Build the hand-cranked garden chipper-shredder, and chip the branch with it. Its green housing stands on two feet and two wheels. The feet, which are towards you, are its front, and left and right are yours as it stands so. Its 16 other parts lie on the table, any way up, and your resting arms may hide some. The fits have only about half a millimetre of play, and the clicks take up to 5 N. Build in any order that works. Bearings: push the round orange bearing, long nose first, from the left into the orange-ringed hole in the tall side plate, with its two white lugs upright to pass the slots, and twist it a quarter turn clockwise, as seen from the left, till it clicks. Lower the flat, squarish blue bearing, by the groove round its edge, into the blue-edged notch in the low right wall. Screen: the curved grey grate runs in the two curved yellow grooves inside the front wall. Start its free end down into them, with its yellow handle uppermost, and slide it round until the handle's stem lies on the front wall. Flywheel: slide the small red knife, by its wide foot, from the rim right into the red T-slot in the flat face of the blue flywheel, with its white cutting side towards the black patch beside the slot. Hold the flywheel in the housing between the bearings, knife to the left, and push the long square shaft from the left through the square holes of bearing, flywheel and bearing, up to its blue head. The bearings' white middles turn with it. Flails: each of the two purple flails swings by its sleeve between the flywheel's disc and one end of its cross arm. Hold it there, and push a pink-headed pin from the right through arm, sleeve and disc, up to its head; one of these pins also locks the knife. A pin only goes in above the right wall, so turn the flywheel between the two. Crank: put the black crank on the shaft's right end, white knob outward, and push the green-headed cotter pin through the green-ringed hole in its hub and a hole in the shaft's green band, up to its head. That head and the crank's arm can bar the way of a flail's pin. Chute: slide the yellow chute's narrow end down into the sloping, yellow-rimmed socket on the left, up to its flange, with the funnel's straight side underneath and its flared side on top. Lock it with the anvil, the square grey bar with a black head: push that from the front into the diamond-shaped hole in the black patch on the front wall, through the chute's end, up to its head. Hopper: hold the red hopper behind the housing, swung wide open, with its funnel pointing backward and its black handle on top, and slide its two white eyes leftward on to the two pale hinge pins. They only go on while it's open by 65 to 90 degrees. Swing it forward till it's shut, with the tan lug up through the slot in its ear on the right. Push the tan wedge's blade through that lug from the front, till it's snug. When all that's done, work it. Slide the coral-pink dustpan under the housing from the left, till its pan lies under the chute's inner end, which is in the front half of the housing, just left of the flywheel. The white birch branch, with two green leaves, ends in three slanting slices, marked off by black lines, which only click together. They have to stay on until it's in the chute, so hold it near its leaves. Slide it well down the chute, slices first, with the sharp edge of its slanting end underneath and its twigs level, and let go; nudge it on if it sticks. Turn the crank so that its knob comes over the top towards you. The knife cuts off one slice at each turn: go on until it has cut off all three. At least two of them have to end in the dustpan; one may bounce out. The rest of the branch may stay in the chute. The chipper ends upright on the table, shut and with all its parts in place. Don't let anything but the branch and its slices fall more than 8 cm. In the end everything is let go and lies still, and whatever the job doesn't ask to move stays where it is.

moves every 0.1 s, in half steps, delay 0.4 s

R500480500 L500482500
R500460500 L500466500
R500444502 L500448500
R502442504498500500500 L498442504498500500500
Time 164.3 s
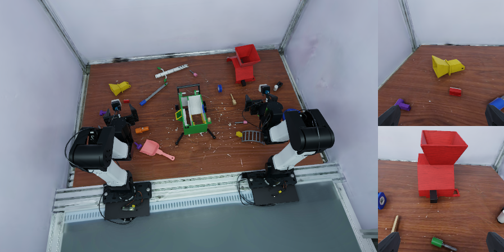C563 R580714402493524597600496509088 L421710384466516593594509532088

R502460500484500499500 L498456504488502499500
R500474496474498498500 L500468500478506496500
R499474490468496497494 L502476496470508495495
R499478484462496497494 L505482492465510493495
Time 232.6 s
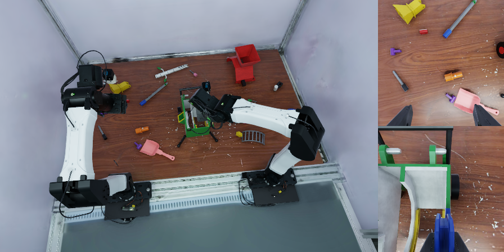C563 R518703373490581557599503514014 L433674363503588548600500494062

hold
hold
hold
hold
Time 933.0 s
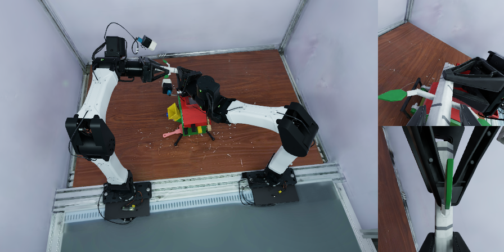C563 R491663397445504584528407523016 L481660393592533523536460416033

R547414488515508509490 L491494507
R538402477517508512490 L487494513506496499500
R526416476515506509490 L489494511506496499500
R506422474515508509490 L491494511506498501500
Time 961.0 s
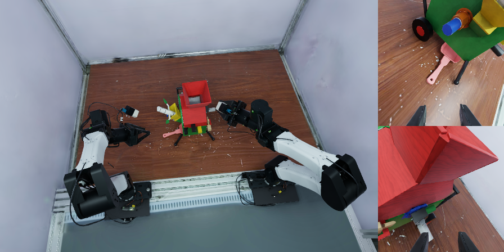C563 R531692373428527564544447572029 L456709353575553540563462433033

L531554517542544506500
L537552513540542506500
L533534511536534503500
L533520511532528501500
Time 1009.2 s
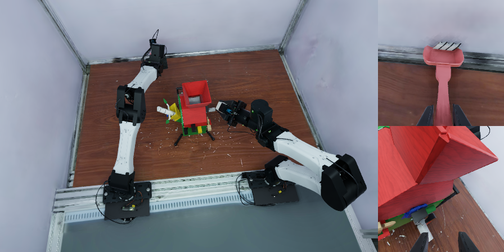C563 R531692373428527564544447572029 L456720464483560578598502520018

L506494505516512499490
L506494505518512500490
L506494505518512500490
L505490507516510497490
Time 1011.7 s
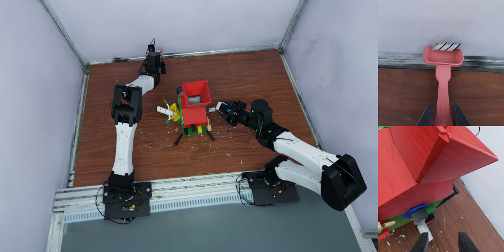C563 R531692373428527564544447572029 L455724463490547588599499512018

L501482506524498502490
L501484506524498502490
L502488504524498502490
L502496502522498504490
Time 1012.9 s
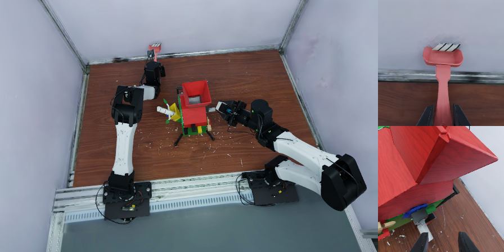C563 R531692373428527564544447572029 L455720462491522597599498510018

L501514506524498502490
L501510506520498500490
L501506506516498499490
L502502504512498499490
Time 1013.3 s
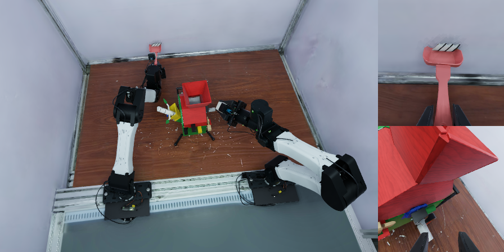C563 R531692373428527564544447572029 L455722462491516598600498510018

L502500504510498499490
L501500506510498499490
L499500506510498499490
L499498506508498499490
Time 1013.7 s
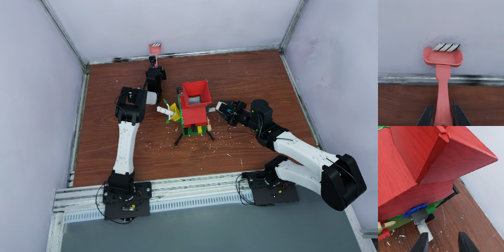C563 R531692373428527564544447572029 L456723462490512599599499510018

L499494506
L500492504
L502492504
L502492504
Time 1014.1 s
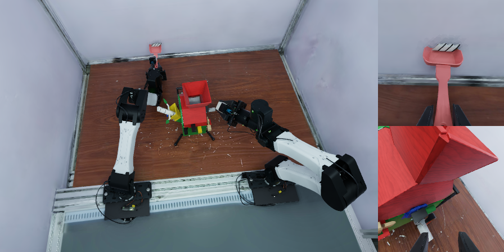C563 R531692373428527564544447572029 L456724462490508599599498510018

L502492504
L502492504
L502490504
L500492504
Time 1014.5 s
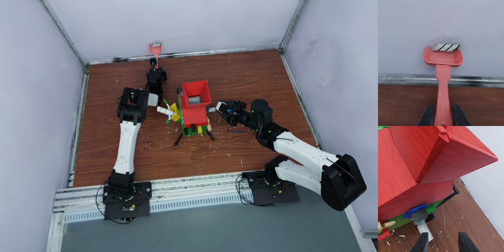C563 R531692373428527564544447572029 L456724462489507599599498511018

L500492504
L500492504
L500492502
L500494500
L500496498504502500490
L500496496
L501496492
L501494490506502499490
L501494486506502499490
L501494484506502499490
L502500480504500500490
L502514476
L501528472492502503490
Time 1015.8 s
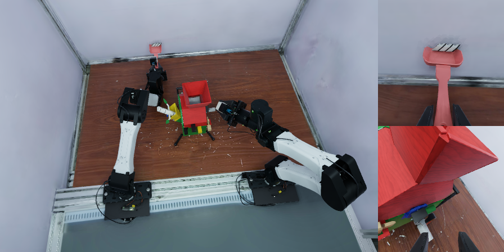C563 R531692373428527564544447572029 L456723462489505599599498511018

L501534470490502503490
L501526466488502503490
L501516464488502503490
L503508462488502503490
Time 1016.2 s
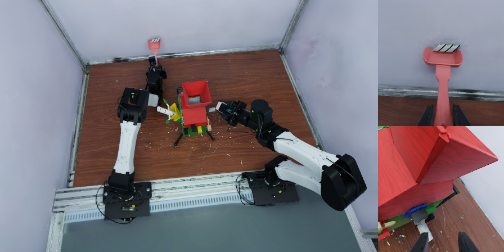C563 R531692373428527564544447572029 L456718462489497599599496511018

L505492462492502503490
L507484463494502501490
L507488463494500501490
L507496465492500503490
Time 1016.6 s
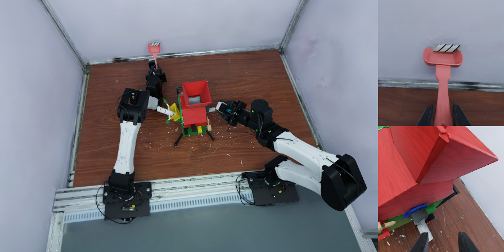C563 R531692373428527564544447572029 L455722458489499599599497511018

L505504472490500503490
L503506472488500503490
L501506472488500503490
L501504468490500503490
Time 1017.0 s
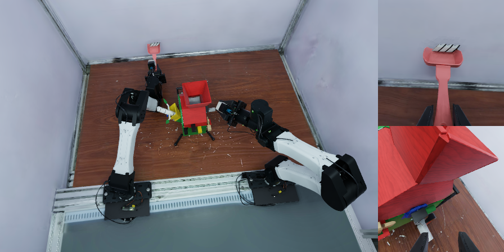C563 R531692373428527564544447572029 L456718454489497599599496511018

L503504470490502503490
L504506474490502503490
L506508478490502503490
L506510482490502503490
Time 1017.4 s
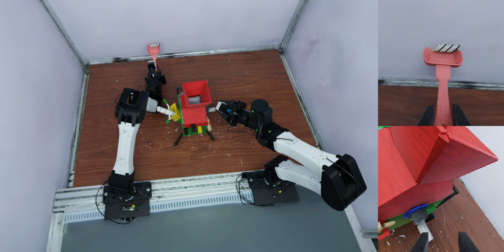C563 R531692373428527564544447572029 L455718452489497599599496511018

L506512482488502503490
L506512482488502503490
L506514482488502503490
L505512486490502503490
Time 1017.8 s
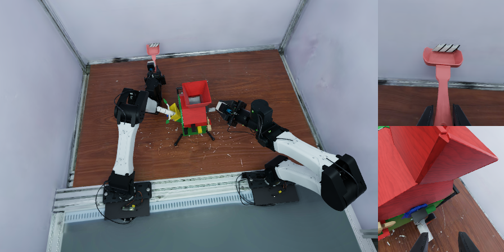C563 R531692373428527564544447572029 L455717451489496599599496511018

L503514494490500503490
L500518496492500501490
L500514498494500501490
L498510498
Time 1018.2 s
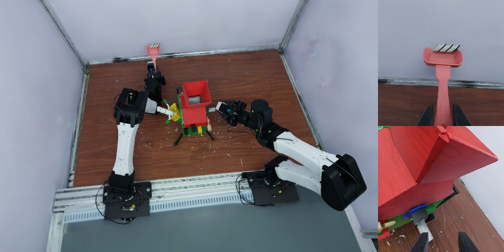C563 R531692373428527564544447572029 L456716450489498599599497511018

hold
hold
hold
hold
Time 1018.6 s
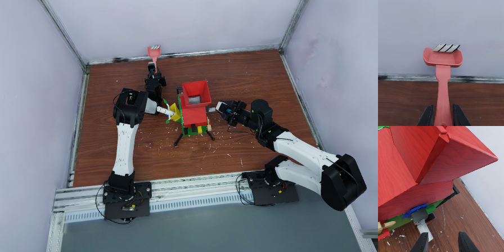C563 R531692373428527564544447572029 L456718449490502599599498510018

R506484521498500496500 L498498500
R510468543497502494500 L494500497
R514448562495502489500 L497500494500502500490
R514442564493500489500 L497498492500504500490
R515450558491498487500 L497492494
R513458553487498487500 L499484494504508498490
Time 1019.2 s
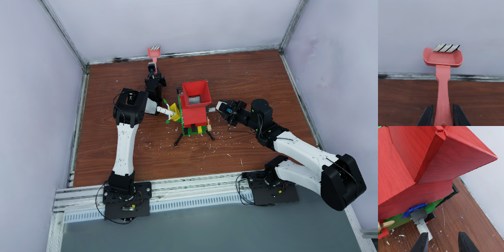C563 R532691376429528565545447572029 L456719449490502599599498510018

R513464551483498486500 L503482492504510498490
R513464551483498486500 L501484490504512498490
R515464552481498486500 L499484490506514499490
R515466552479500488500 L499482490506514499490
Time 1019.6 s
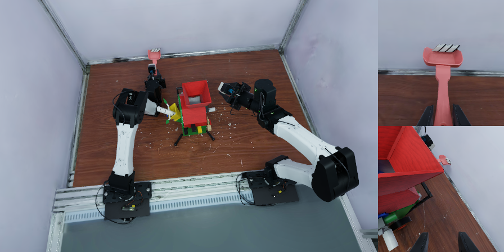C563 R535679389433531568546446570029 L456720447490504599600499510018

R515470552477500488500 L499482488506516499490
R515474554475504490500 L503480484506518499490
R513478555471506489500 L506480482508522499490
R512490547473506491500 L505480486508520499490
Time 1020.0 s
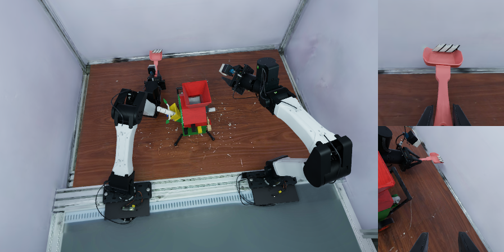C563 R538669400437538568545447572029 L457720445496506600600499504018

R504510545467512491500 L510480483508524499490
R498530544463518493500 L512482479506528501490
R486558541458524494506 L518482476506532501490
R479584534458528498506 L520482478508532501490
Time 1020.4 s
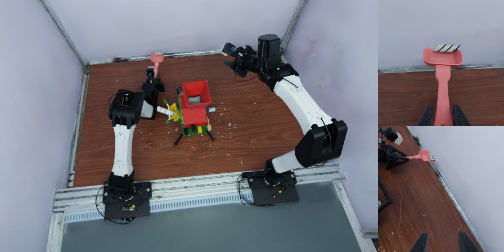C563 R539660411440545566546451574029 L457720442504506600600498496018

R476586518464526499500 L520482482508528499490
R477586514470526501500 L522486482506528499490
R477582514476528504500 L522486482506528501490
R472590516476528504500 L520486482506528501490
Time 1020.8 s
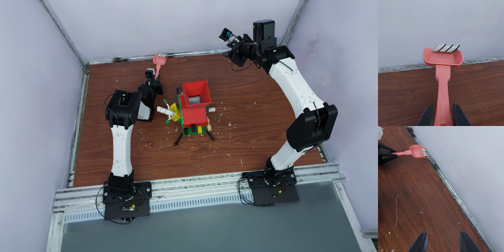C563 R537665419447556564552461576034 L459720438516507598599498484018

R468600519478528504500 L522488482506528501490
R468602523480528504500 L524490482506530501490
R470600523482528504500 L526492480504530500490
R469592527485528507500 L528492480504530500490
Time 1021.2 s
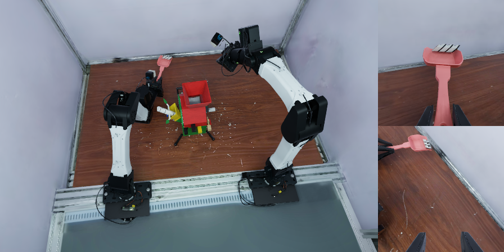C563 R534675420454563562559470575034 L462720436527507596596498473018

R469590529485528507500 L528494482504530500490
R469592529485528507500 L528496482504530500490
R469592535485530507500 L530498485504530500490
R468588539487530507500 L532502485502530502490
